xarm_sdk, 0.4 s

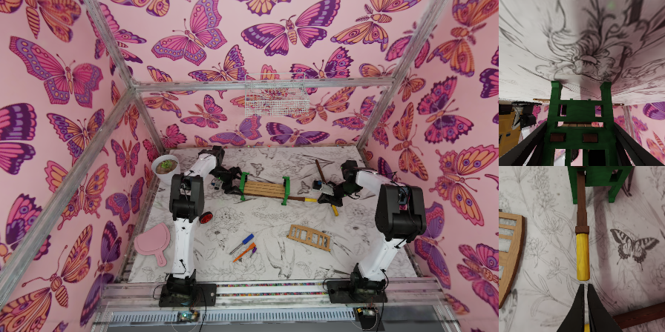R 353 -249 50, 9 52 -85, 98 -17 0, 7. L 432 110 66, -10 -71 -70, 99 -14 0, 80. Camera -125 71 887, 64 0 -77, -2 -100 -2
right.set_servo_cartesian([353.3, -249.0, 50.3, -179.8, -31.7, 79.9])
right.set_gripper_position(62)
left.set_servo_cartesian([432.1, 109.8, 65.7, -179.9, 45.6, 81.8])
left.set_gripper_position(733)

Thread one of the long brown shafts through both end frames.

right.set_servo_cartesian([356.6, -223.3, 47.7, -179.1, -31.6, 79.5])
right.set_gripper_position(56)
left.set_servo_cartesian([432.1, 109.7, 65.8, -179.8, 45.5, 81.9])
left.set_gripper_position(361)
